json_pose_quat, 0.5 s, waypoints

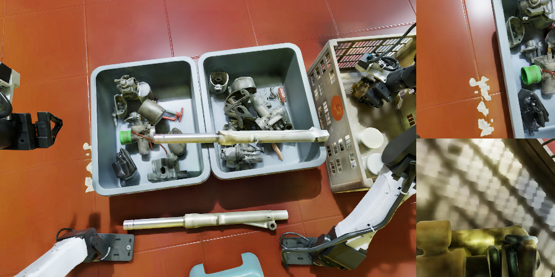R 484 -508 37, 25 15 -96, 78 -62 11, 90. L 267 352 296, 48 -1 -88, -1 -100 1, 91. Camera 102 -10 784, 27 2 -96, 2 -100 -1
{"right": {"position": [0.484, -0.508, 0.037], "rotation": [0.011, -0.888, -0.437, -0.145], "gripper": 0.090}, "left": {"position": [0.267, 0.352, 0.296], "rotation": [0.004, 0.969, -0.003, 0.249], "gripper": 0.091}}

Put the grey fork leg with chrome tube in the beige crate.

{"right": {"position": [0.472, -0.499, 0.231], "rotation": [-0.110, -0.852, -0.448, -0.247], "gripper": 0.091}, "left": {"rotation": [0.004, 0.969, -0.004, 0.249]}}
